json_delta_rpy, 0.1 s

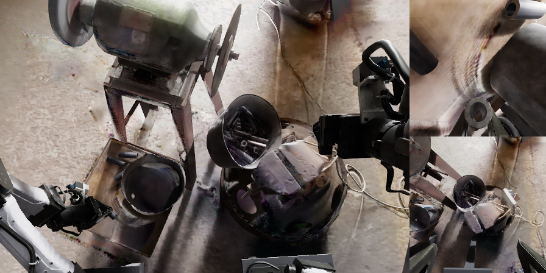R 274 -276 600, 51 1 -86, 1 -100 -1, 92. L 211 277 58, 14 -57 -81, 48 -68 56, 20. Camera 96 -9 1099, 33 -4 -94, -6 -100 2

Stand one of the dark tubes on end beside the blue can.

{"left": {"position": {"x": -8.6, "y": -4.9, "z": 0.8}, "rotation": {"roll": 0.3, "pitch": -7.4, "yaw": -3.0}, "grip": 0.00}}
